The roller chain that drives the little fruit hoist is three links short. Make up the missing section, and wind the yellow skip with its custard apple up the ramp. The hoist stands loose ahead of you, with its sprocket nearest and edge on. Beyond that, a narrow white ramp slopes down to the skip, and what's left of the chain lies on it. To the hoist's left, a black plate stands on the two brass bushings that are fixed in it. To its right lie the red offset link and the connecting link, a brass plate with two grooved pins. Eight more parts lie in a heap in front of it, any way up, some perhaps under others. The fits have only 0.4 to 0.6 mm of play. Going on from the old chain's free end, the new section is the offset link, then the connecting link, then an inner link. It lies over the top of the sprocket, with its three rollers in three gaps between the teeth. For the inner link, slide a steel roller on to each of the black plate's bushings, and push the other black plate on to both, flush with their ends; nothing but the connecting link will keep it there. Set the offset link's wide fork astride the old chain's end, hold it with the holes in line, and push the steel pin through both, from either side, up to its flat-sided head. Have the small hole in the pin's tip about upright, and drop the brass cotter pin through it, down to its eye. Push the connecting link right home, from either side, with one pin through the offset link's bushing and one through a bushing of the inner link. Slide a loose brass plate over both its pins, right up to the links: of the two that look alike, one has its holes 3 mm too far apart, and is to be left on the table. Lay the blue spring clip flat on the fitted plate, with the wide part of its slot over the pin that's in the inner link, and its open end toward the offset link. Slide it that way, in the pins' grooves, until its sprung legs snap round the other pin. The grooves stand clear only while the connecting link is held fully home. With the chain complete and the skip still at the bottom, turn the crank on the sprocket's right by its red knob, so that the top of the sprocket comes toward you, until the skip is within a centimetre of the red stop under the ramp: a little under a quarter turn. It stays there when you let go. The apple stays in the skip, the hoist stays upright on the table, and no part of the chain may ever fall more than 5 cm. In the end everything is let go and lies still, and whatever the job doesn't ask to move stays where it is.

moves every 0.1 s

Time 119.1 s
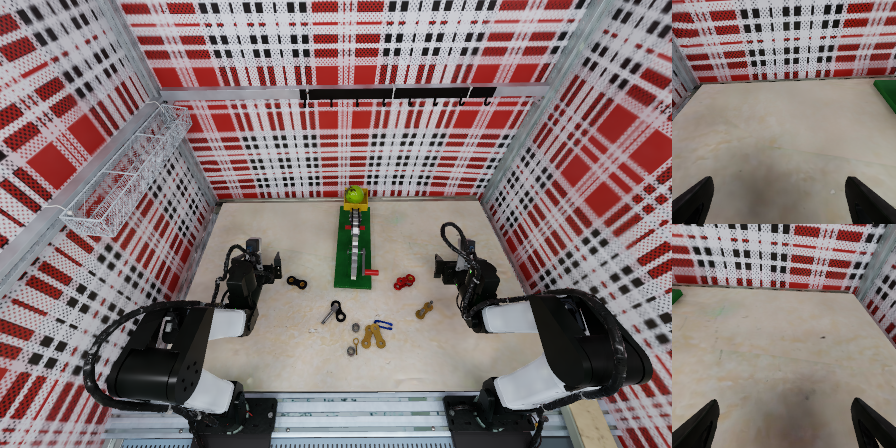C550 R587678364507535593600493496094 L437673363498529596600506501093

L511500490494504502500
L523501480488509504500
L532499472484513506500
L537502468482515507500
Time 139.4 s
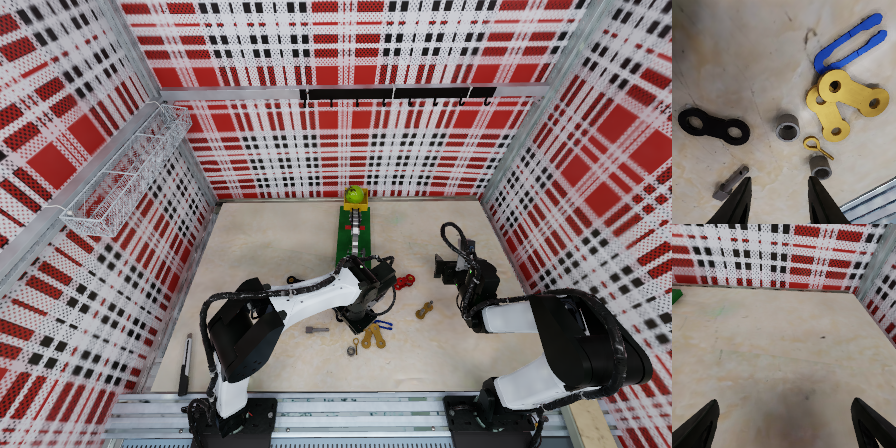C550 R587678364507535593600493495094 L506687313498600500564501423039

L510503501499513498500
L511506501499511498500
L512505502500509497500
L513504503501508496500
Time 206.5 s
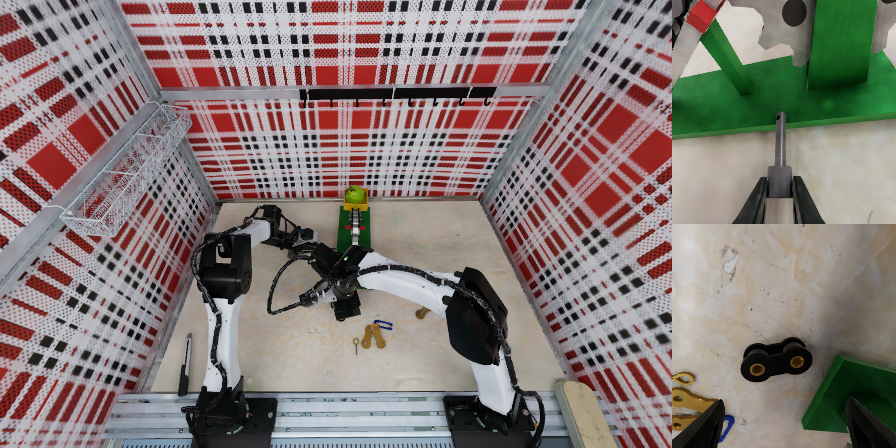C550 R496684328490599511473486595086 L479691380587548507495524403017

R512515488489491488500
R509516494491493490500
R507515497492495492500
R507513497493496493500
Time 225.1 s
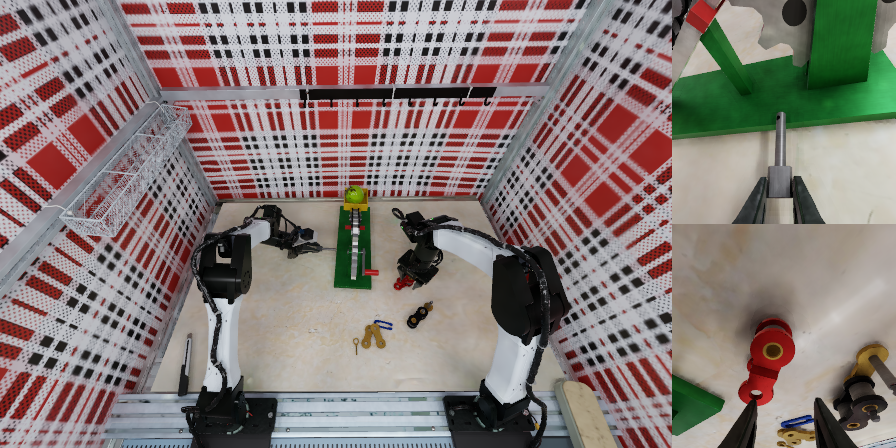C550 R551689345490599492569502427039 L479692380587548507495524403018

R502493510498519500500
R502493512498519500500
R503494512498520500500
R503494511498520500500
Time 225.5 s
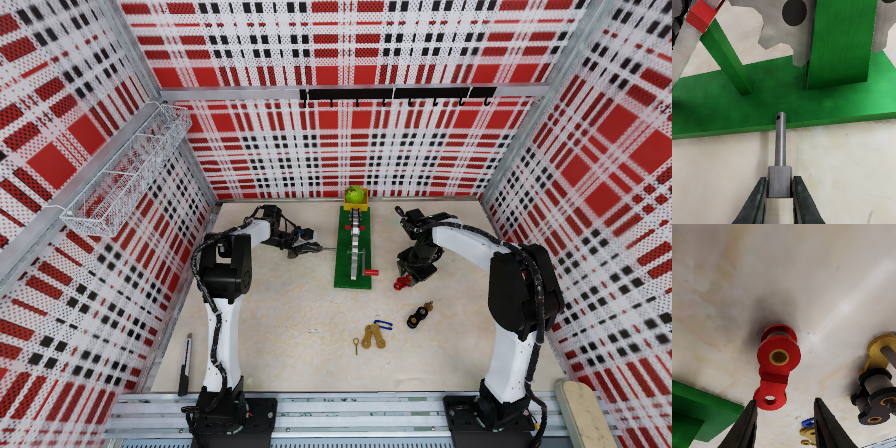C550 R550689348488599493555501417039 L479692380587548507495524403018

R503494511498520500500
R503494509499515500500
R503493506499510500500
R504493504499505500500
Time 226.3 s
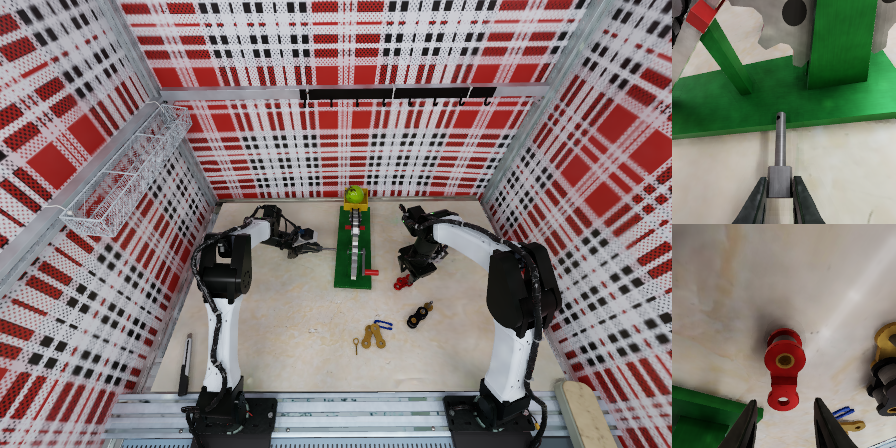C550 R551688350486599494542500409039 L479692380587548507495524403018

R502496501
R501498500
hold
hold
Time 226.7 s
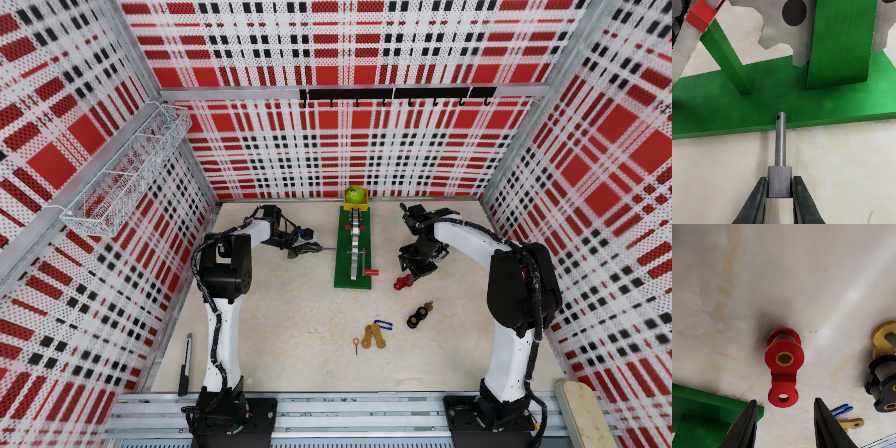C550 R551687350487599493542499409039 L479692380587548507495524403018

hold
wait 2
R500506501500501500493
R499510500500502501493
R499512500
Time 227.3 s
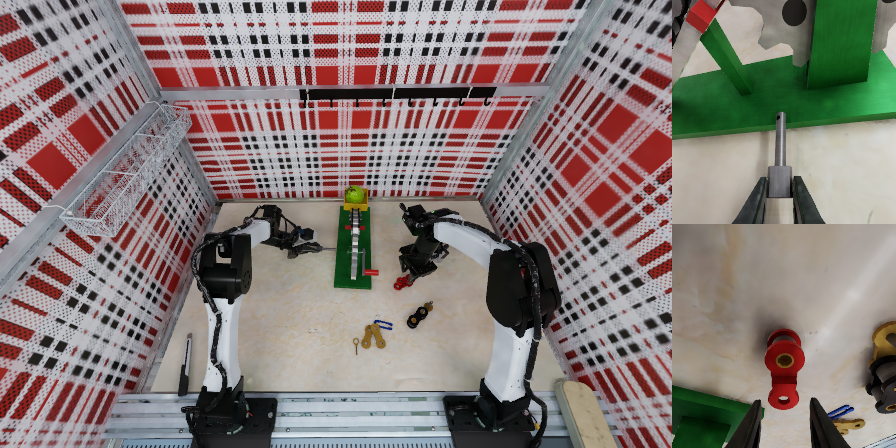C550 R551688350487599493541499409033 L479692380587548507495524403018

R499514500501503502500
R498514500501503502500
R498512500501502502500
R498511501
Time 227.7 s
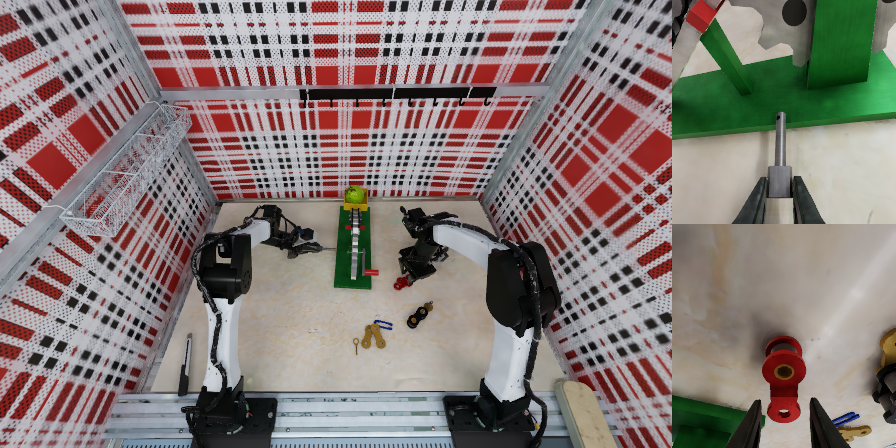C550 R551691350486599494539500408033 L479692380587548507495524403018

R498512500
R499511499
R499509499
R499506499
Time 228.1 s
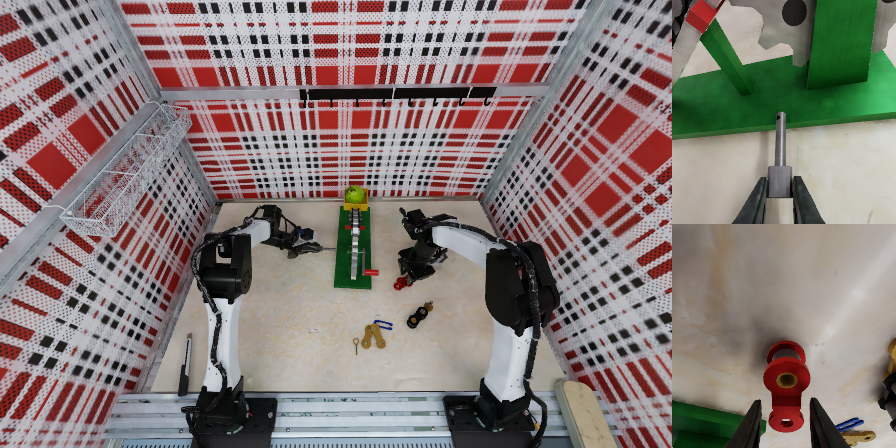C550 R551692350485599494539501408033 L479692380587548507495524403018

R499505499
R499505498
R499505498
R499504498
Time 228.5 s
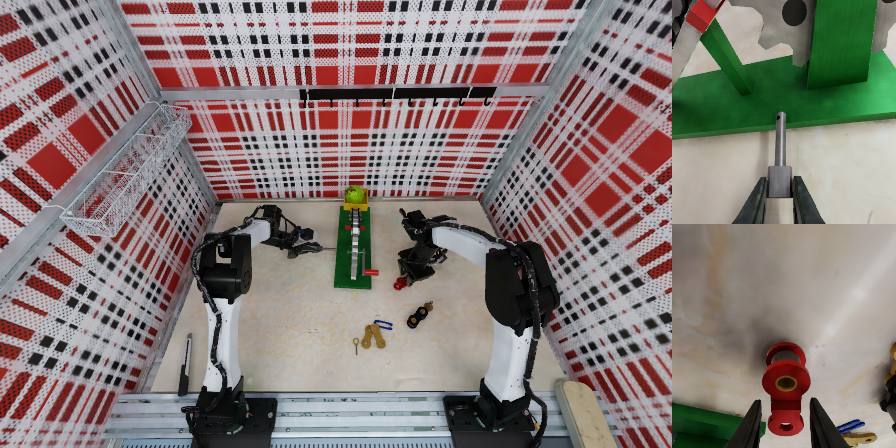C550 R551693350485599494539501408033 L479692380587548507495524403018

R499502499
hold
hold
hold
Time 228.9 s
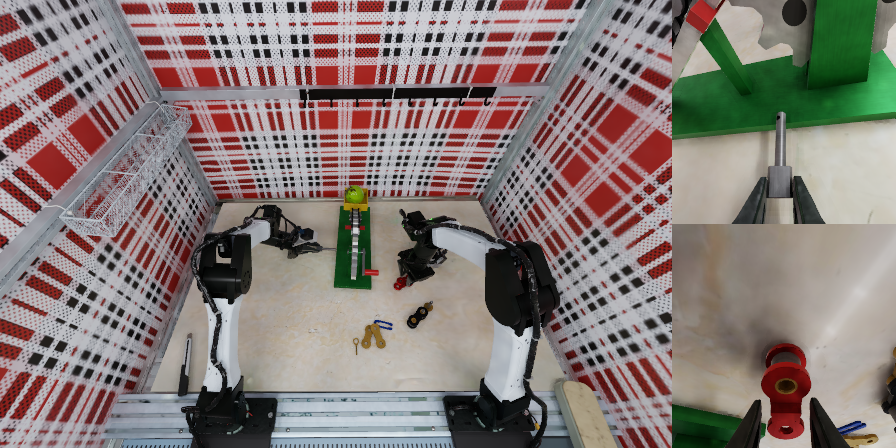C550 R550694350485599495539501408033 L479692380587548507495524403018

hold
R500500500500500500476
R500500500500500500476
R500500500500500500487
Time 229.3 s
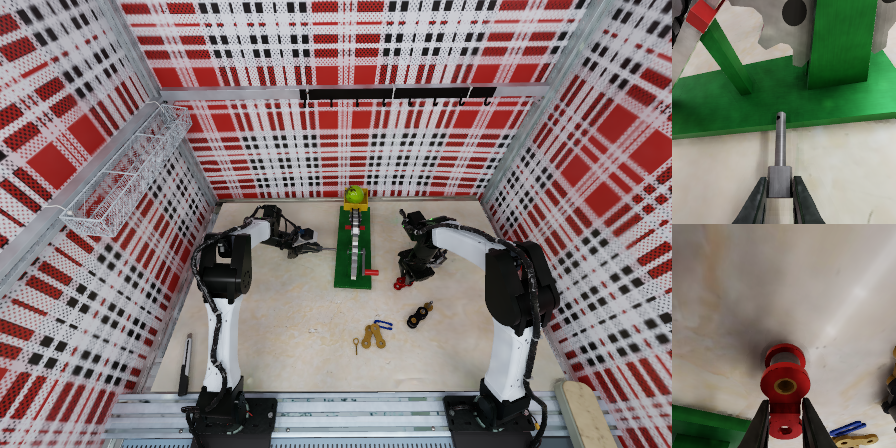C550 R550694350485599495539501408021 L479692380587548507495524403018

R500499500500500500488
R500499500500500500488
hold
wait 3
R500481500
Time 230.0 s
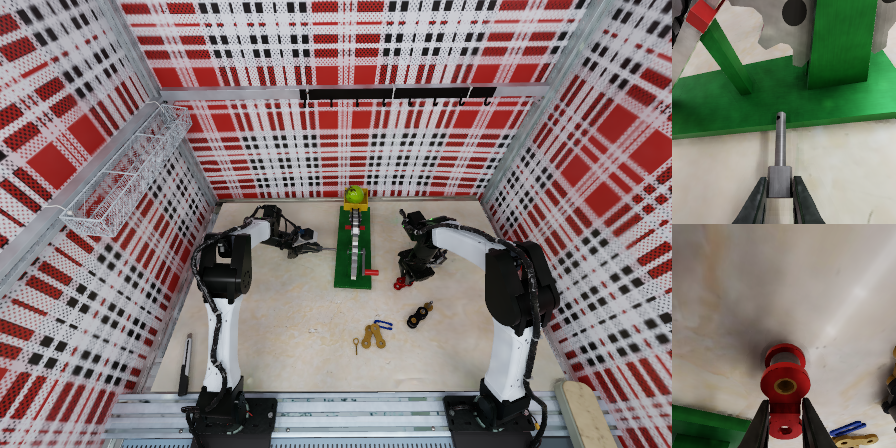C550 R550694350485599494539501408021 L479692380587548507495524403018

R500462500
R503453497501492500490
R505450496503485500490
R508459489503477500490
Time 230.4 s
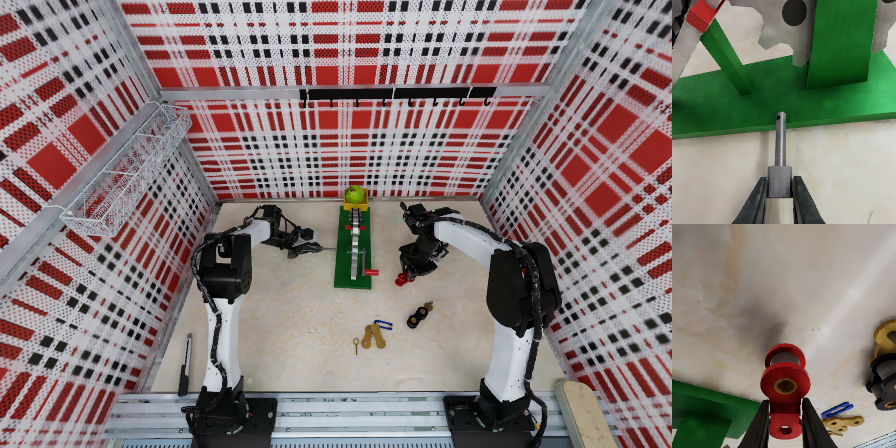C550 R550687350485599493542500409021 L479692380587548507495524403018

R510467487504473500490
R511474488505471500490
R511478489506470500490
R511482489506469500490
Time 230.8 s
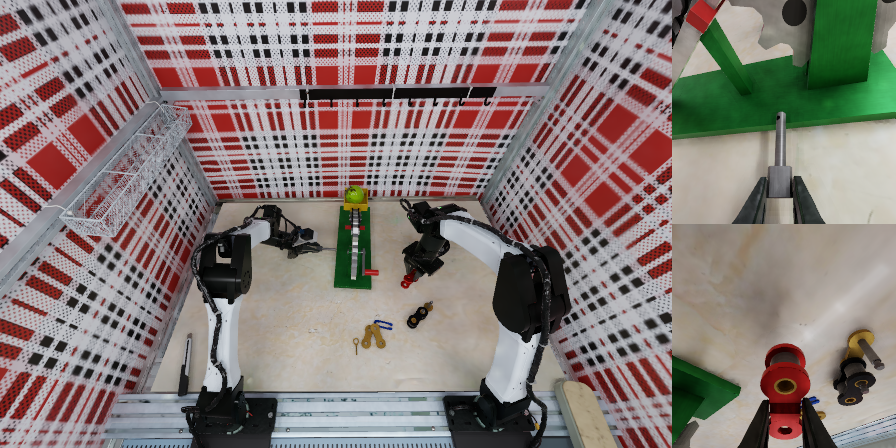C550 R553682347486599490563501422021 L479692380587548507495524403018

R512485488505468499490
R512486488505468499490
R512486489506468499490
R512485489506468500490
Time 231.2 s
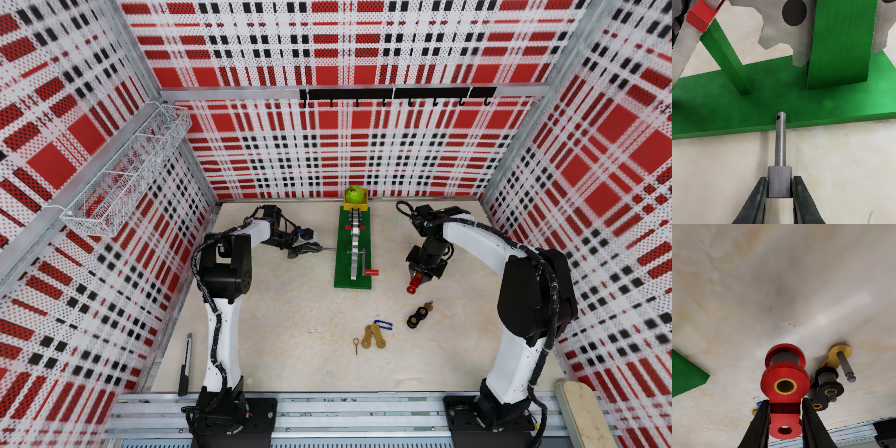C550 R556682343490599488584502446021 L479692380587548507495524403018

R512485490507468500490
R512486490507468500490
R512487490507468500490
R511487492507468500490
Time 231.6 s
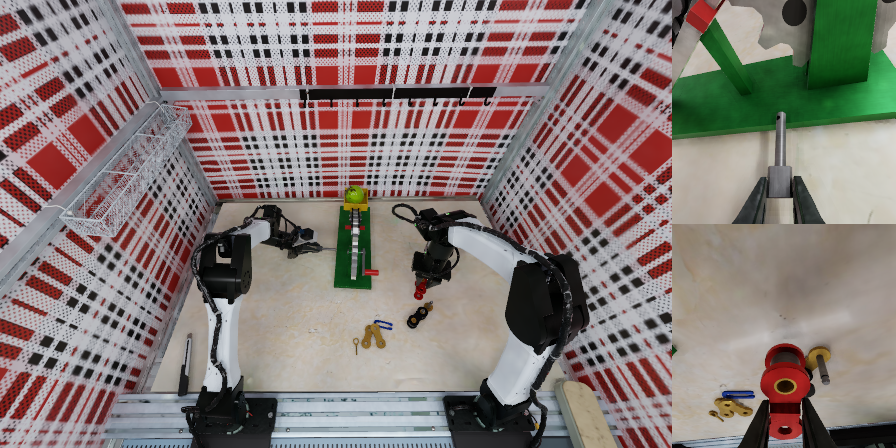C550 R558681339492599487595504469021 L479692380587548507495524403018

R510487494507468500490
R510487494507468500490
R510487494507468501490
R510488494508468501490
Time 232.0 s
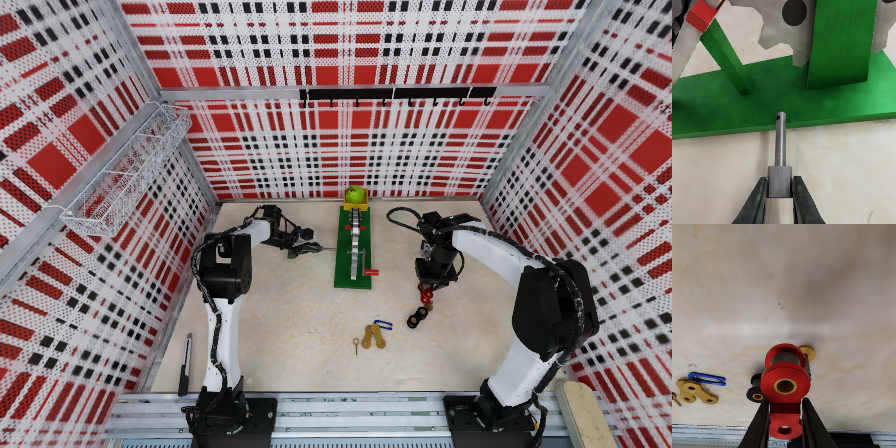C550 R561681336495599487600505501021 L479692380587548507495524403018

R510488494508468501490
R510488495508468501490
R509488496508468501490
R509489496508468501490
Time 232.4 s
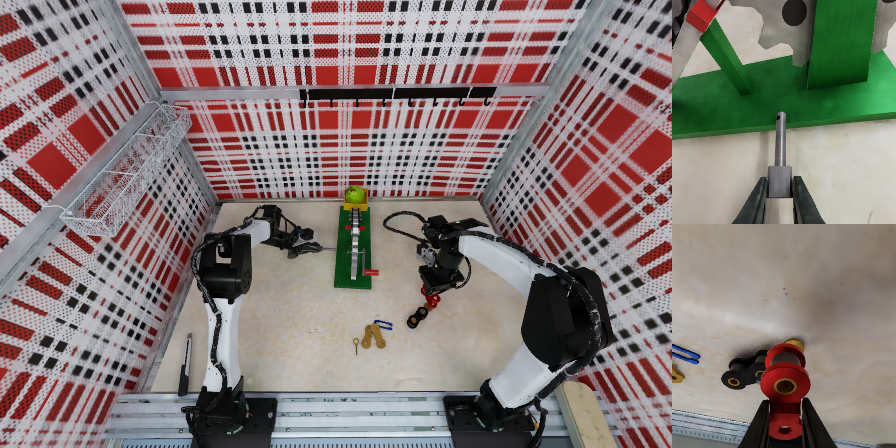C550 R564681333497599488597506525021 L479692380587548507495524403018

R509490496508468501490
R509490495508468501490
R509490496508468501490
R509490496508468501490
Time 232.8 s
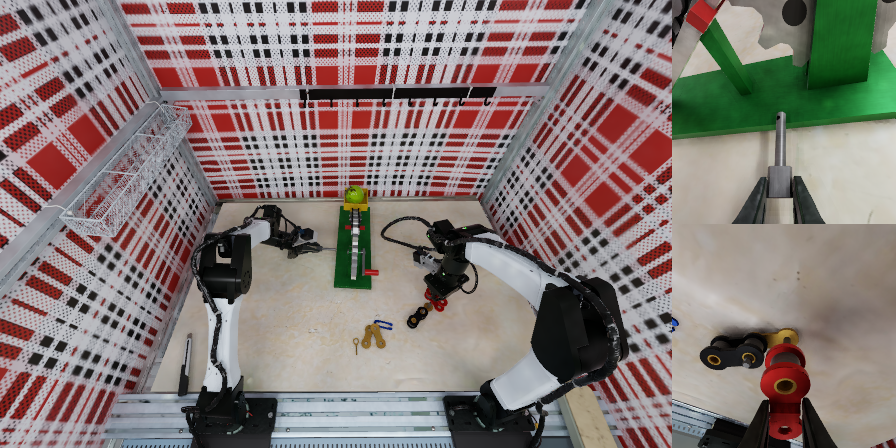C550 R567680329500600491584505555021 L479692380587548507495524403018

R508490496507468501490
R506494498507474500490
R504497500506480500490
R503499502506484501490
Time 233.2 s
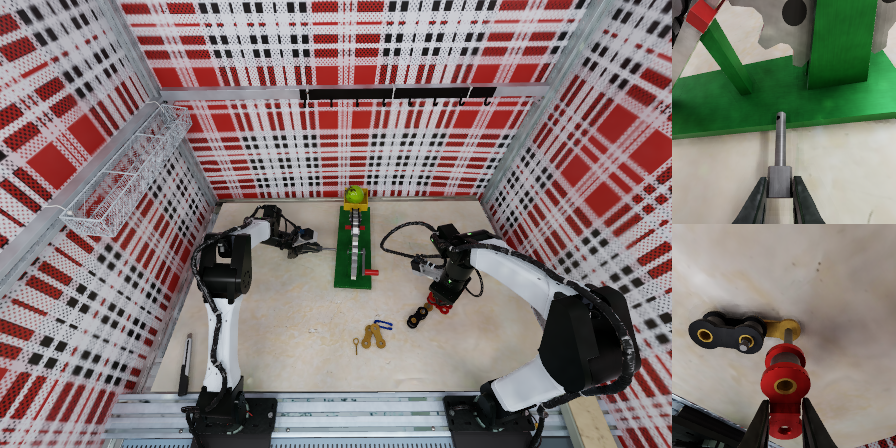C550 R569681327502600493569504572021 L479692380587548507495524403018

R502500503506487501490
R502499504506488501490
R501498504506490501490
R501495505506493501490
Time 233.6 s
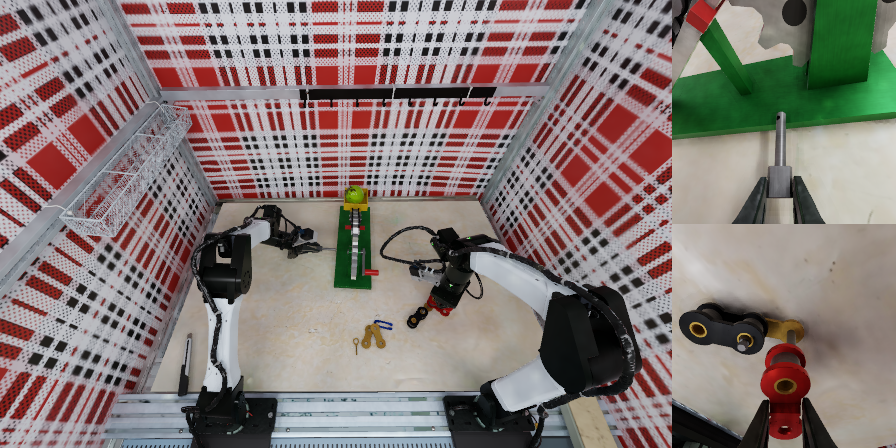C550 R570684326502600493562504578021 L479692380587548507495524403018

R500493505506495501490
R500493505505497501490
R500493504505497501490
R500493504505498501490
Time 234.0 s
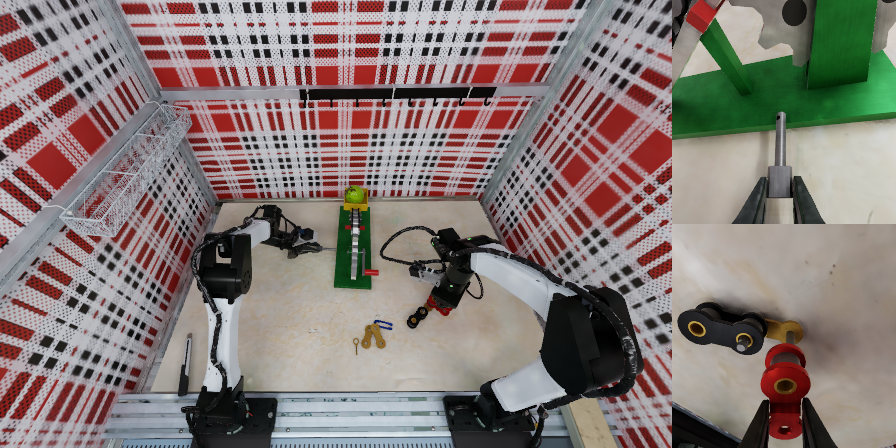C550 R570684326502600494560504580021 L479692380587548507495524403018

R500493504505498501490
R500493504504498501490
R500495503
R500497501
